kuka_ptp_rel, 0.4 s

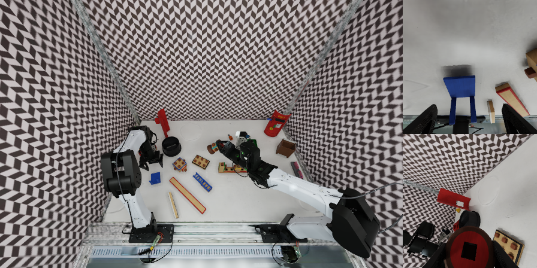R joints 39 81 48 16 3 60, 355 -29 216, 77 56 -30, 9 -57 -81, 51. L joints 8 112 88 -82 5 -3, 299 335 77, -28 -13 -95, 22 -97 6, 77. Camera -44 66 797, 63 1 -78, 0 -100 -1

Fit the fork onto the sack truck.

R: GRIP(10.5)
L: PTP_REL {A1 0.32, A2 -0.11, A3 -3.25, A4 2.40, A5 -0.49, A6 -0.84}
L: GRIP(77.9)
